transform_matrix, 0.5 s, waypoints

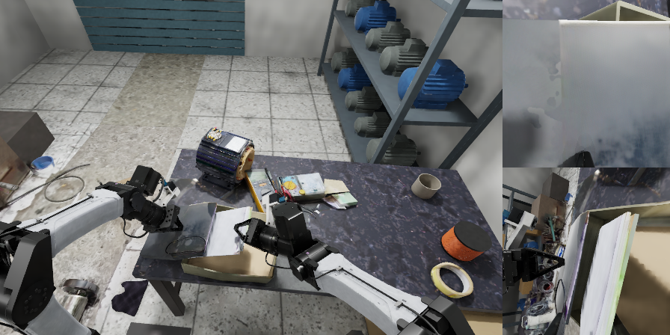R 289 -47 153, 49 72 -49, 10 -61 -79, 35. L 329 143 86, 15 -48 -86, -12 -88 47, 0. Camera -71 -63 801, 67 -1 -74, 2 -100 2
right matrix: 0.864 0.104 0.492 0.289 -0.335 -0.611 0.717 -0.047 0.375 -0.785 -0.493 0.153; gripper: 0.035
left matrix: 0.981 -0.123 0.150 0.329 -0.036 -0.876 -0.480 0.143 0.191 0.466 -0.864 0.086; gripper: 0.000

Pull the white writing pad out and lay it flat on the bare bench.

right matrix: 0.880 -0.119 0.460 0.292 -0.428 -0.620 0.658 -0.052 0.207 -0.776 -0.596 0.139; gripper: 0.000
left matrix: 0.992 -0.090 0.084 0.313 -0.042 -0.890 -0.455 0.145 0.116 0.448 -0.887 0.064
